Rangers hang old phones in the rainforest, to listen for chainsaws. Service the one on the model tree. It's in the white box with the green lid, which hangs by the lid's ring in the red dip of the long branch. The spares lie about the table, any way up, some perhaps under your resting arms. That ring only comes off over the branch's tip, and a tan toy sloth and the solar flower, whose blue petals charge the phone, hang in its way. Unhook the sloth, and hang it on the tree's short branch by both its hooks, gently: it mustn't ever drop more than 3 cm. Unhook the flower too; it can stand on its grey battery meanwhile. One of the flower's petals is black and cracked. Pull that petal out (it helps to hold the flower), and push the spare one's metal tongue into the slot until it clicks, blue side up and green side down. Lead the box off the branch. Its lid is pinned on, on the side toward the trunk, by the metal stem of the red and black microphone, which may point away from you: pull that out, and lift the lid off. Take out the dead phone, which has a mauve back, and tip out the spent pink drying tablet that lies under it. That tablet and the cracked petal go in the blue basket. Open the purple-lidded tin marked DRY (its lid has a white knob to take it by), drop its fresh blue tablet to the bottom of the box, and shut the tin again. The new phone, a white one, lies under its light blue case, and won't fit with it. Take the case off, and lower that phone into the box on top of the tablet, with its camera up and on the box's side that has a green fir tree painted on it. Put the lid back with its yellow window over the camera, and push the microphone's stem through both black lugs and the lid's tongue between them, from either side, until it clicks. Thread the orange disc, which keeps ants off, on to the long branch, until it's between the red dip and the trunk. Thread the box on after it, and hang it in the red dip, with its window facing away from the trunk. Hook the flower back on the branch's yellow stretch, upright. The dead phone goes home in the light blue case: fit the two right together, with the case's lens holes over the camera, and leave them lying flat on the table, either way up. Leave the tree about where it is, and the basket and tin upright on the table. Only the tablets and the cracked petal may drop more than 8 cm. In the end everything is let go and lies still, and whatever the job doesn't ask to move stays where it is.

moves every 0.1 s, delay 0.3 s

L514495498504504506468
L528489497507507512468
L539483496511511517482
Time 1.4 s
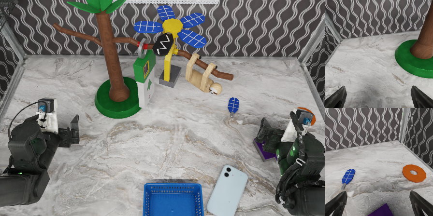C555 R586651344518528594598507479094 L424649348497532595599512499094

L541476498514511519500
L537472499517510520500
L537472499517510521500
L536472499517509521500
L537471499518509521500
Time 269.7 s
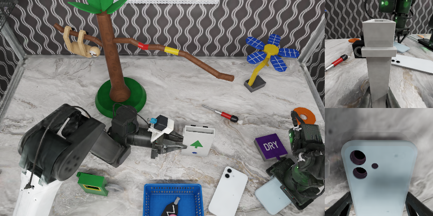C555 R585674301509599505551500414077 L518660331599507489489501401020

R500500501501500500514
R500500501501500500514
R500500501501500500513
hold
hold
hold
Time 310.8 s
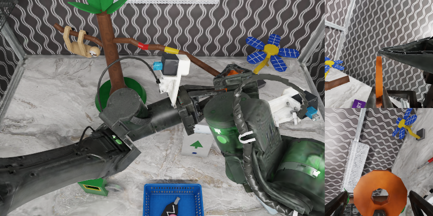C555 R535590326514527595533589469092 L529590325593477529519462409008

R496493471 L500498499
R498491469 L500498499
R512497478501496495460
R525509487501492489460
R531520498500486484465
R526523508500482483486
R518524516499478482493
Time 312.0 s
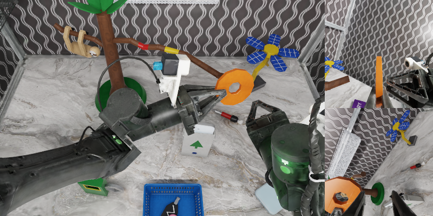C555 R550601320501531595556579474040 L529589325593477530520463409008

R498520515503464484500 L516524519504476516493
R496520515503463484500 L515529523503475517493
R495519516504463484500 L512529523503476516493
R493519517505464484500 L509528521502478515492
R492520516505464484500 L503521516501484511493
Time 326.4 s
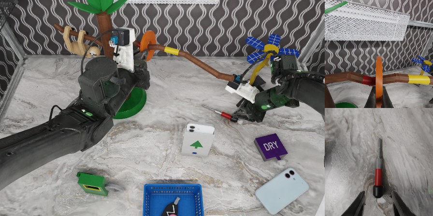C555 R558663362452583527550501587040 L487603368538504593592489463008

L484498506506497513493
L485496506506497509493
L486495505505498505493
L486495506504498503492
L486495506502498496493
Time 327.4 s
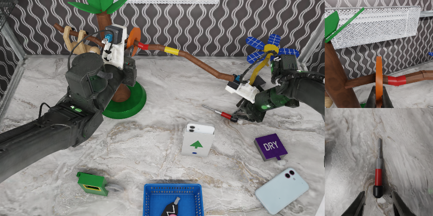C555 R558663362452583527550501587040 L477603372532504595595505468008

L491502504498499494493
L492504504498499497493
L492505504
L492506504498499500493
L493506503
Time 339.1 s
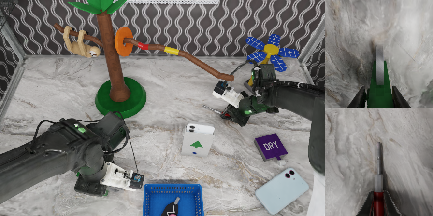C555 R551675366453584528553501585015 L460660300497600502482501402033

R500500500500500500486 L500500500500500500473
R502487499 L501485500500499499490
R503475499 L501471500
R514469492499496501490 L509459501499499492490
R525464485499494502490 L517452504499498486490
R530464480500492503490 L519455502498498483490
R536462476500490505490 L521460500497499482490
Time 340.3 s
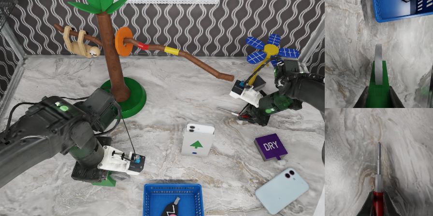C555 R564668360452585520547506588014 L466645303514599499487501401027

R500457453498483509490 L528456501498500476490
R490457450498484509490 L530455500498500476490
R484460451498485509490 L529456500498500476490
R481463453497487509490 L531452501498499474490
R479469454496488509490 L533449501497499472490
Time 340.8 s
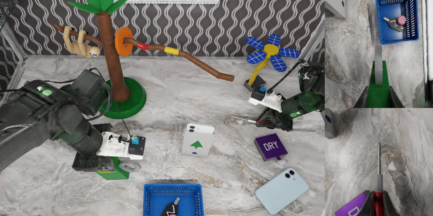C555 R572661348446584508532511594014 L473634304535593496490500401027

R482475462496491508490 L529454501498499476490
R484478466496493508490 L531451502498499474490
R484478469496494507490 L533449503498499473490
R485480473497496507490 L529453505499499475490
R486481478497497506490 L532449507500499473490
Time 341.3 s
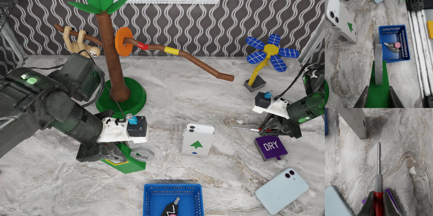C555 R569653337442582499518514597014 L481622305556583494492498400027

R489483482498498506490 L535447509500499470490
R490484485498499506490 L530452508500500474490
R491484486498499505490 L534450512501501472490
R491485486498500505490 L538449515501501470490
R492487488498500505490 L533455514502502474490
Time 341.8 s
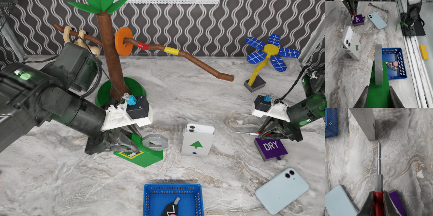C555 R568652333441581495514516598014 L488612307573568493495495400027

R494491491499500504490 L536461518503504473490
R497496495 L539467521502505472490
R499500497 L536472518502505475490
L534475518503506476490
L533474516505507477490
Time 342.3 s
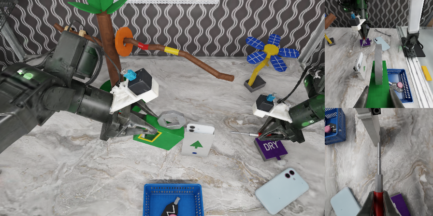C555 R565648330438578494512517598014 L497603314588548496498495400027

R501501501 L533474517506507477490
R501501501 L533477517506508478490
R501501501 L531478516507507479490
R501501502 L529479514507507480490
R501501502 L527480513508507480490
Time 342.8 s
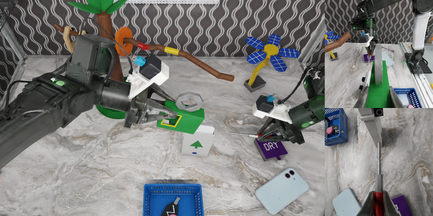C555 R565648330437577493512518598014 L507603323595530495497493400027

R501501502 L526480512508507481490
R501501502 L520479506509507484490
R501500502 L514484500509506487490
L509487495509505490490
L508491493508505491490
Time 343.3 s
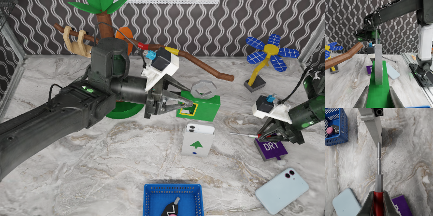C555 R565648330437577493512518598014 L516605332599514494494493400027

L507494494507505493490
L507495494507504494490
L506494494507504495490
L505494493507504495490
L506496494507504495490
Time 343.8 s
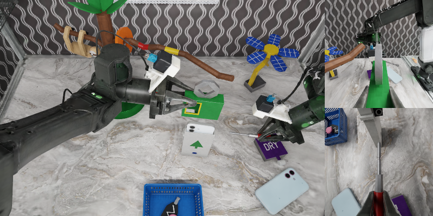C555 R565648330437577494512518598014 L518607333599508492493495400027

L505498494506503495490
L506496494506503496490
L505491494506503496490
L506487494507503495490
L506486495507503495490
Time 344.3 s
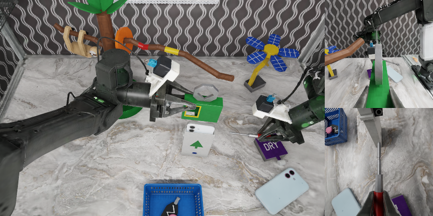C555 R565648330437577494512518598014 L518610333599507492492495400027

L505487494506503495490
L505488494506503496490
L505489495505503497490
L503492497504502498490
L501494499503501498490
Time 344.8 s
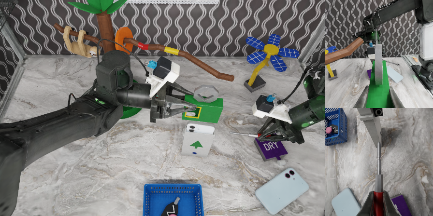C555 R565648330437578494512518598014 L518610333599506491491497400027

L500494501
L500495502
L500498502
L500498502
L500498502
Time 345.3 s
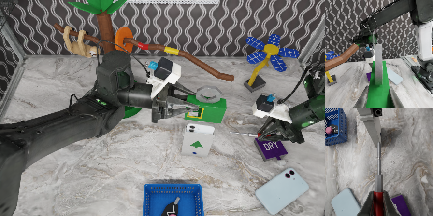C555 R565648330437578494512517598014 L519608331599504489489501401027

L500498502
L500498501
hold
hold
hold
hold
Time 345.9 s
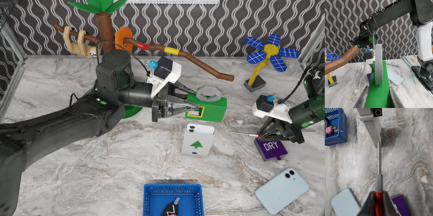C555 R565648330437578494512517598014 L519607331599504489489502401027

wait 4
L501505500
L501510500
R493501500 L501515500
R485501501 L501519500
R477500502 L501524499500499499490
R474500502500500501490 L500528498
R481499500 L500523498
R484498500 L500520498
R485497500 L500517497
R483497500501501503490 L500518497
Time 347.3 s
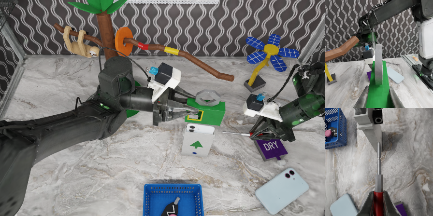C555 R559648331438578492511518598014 L520613332599503489489501401027

R485497499501500503490 L500518497
R490497499501501503490 L500517497
R493496499501501504490 L500516497
R494496499501501504490 L499517497
R494496498501500504490 L499519497
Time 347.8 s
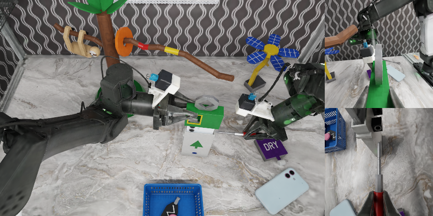C555 R555649331439579492511519598014 L520617332599503489489502401027

R494496498501500504490 L499518497
R494497498501500503490 L499514497
R496497499 L499511496
R497498500 L499509496
L499509496
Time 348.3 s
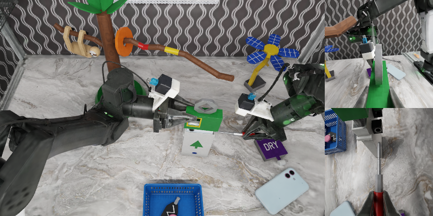C555 R555648331438578492512519597014 L520621332599503489489502401027

L499509497
L499509496
L500508497
L500505498
L500502500
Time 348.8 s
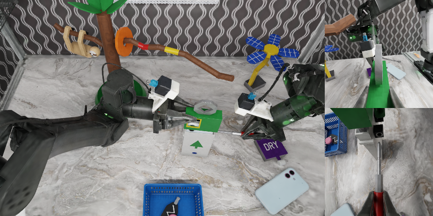C555 R554648331436577493511518598014 L520622332599502489489502401027

hold
hold
hold
hold
L500503500
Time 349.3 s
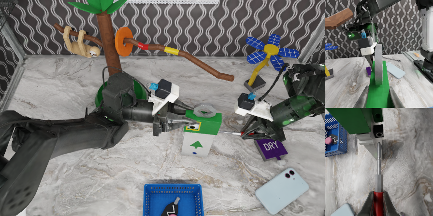C555 R554648331436577493511518598014 L520623331599503490490502401027

L500505500
L500507500
L500508500
R498500500 L500508500
R496500500 L501508500
R496500500 L501506500
R496500501 L500506500
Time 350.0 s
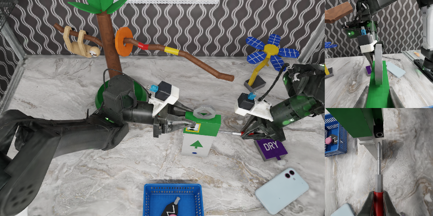C555 R554648331436577493511518598014 L520625331599503490490501401027

R496500501 L500506499
R497500501 L500506499
R498500501 L500504500
L501502500
L501502500
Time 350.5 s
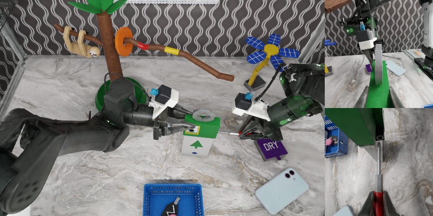C555 R552648331436577492511519598014 L520628331599503490490502401027

L500502500
L500502500
L501502500
L501502500
L500502500
L500502500
L500502500
L500502500
L500502500
L500502500
L500502500
R498500501 L500502500
R495501501 L500502500
R493500502 L500502500
R492500502
R492500502
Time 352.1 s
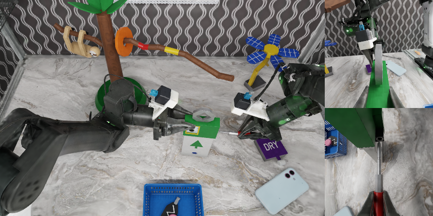C555 R551648331437577493511518598014 L520628331599502490490502401027

R493500502
R493500502
R492499502
R494499501
R496499501
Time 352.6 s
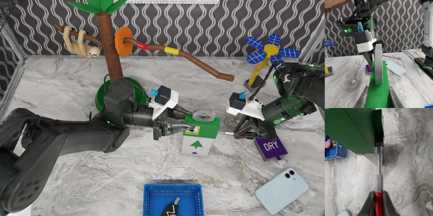C555 R549648332437577493511518598014 L520628331599502490490502401027

hold
hold
hold
R494499500
R490499500500500501490
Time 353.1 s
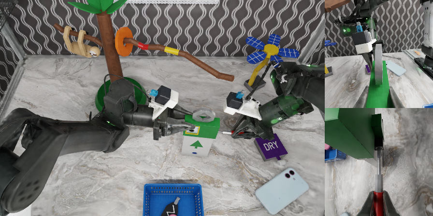C555 R547648332437577493511519598014 L520628331599502490490502401027

R486499500
R486499501499500502490
R486499501
R486499501
R485499501
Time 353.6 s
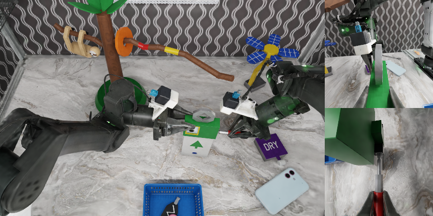C555 R544648332437577493511518598014 L520628331599502489489502401027

R485499501
R489499501
R490499501
R490499501
R491499501
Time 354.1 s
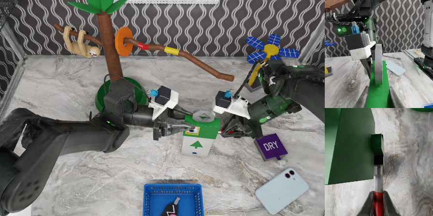C555 R540648333437577493511518598014 L520628331599502489489502401027

R490499501
R490499501
R491499501
R493499501
R494499500
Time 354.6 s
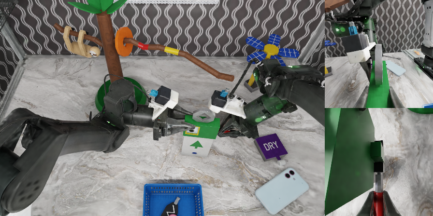C555 R538648333437577493512519598014 L520628331599502489489502401027

R494500500
R494499500
R494499500
R494499500
R495499500
R495499500
R495499500
R495500500
R496500500
R496500500
R496500500
R496500500
R496500500
R496500500
R496500500
R496500500
R496500500500499502516
